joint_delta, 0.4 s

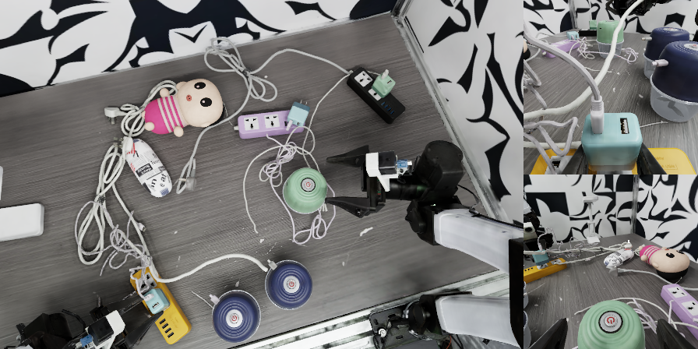R joints -10 90 23 47 -79 -18, 296 -189 151, 34 94 -5, 94 -34 -2, 75. L joints 26 90 17 -40 79 114, 168 205 67, 36 -91 -19, -93 -37 1, 40. Camera 147 -4 772, 30 -9 -95, -26 -96 1

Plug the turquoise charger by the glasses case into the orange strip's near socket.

R500500500500500500501 L501528497513503510460
